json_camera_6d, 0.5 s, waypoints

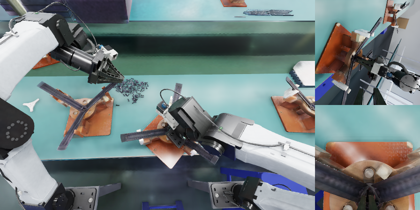R 49 91 502, -38 12 92, 68 -64 36, 5. L -128 -90 449, 85 37 37, 51 -47 -72, 14. Camera 586, 2 -47 -88
{"right": {"position": [0.049, 0.091, 0.502], "rotation": [-0.630, -0.761, -0.156, 0.680, -0.637, 0.364], "gripper": 0.005}, "left": {"position": [-0.128, -0.090, 0.449], "rotation": [0.091, -0.801, 0.591, 0.512, -0.472, -0.718], "gripper": 0.014}}

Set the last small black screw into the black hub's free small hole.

{"right": {"position": [0.049, 0.093, 0.508], "rotation": [-0.648, -0.748, -0.144, 0.670, -0.650, 0.359], "gripper": 0.000}, "left": {"position": [-0.128, -0.090, 0.448], "rotation": [0.091, -0.803, 0.590, 0.512, -0.470, -0.719], "gripper": 0.013}}
